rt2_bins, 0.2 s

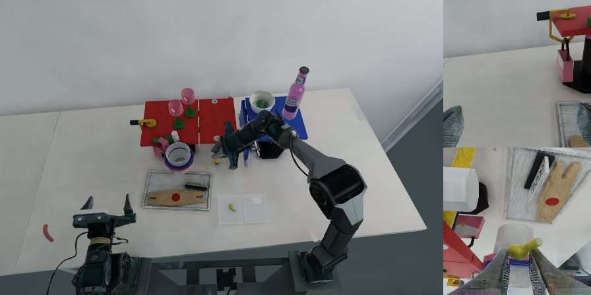R 323 1 189, 3 65 -76, -99 -5 -8, 19. L 181 326 173, 97 10 -23, 7 -99 -11, 100. Camera -123 11 916, 54 -3 -84, -4 -100 1

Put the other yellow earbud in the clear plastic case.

0 93 121 102 124 125 157 255 128 128 128 128 128 128 0
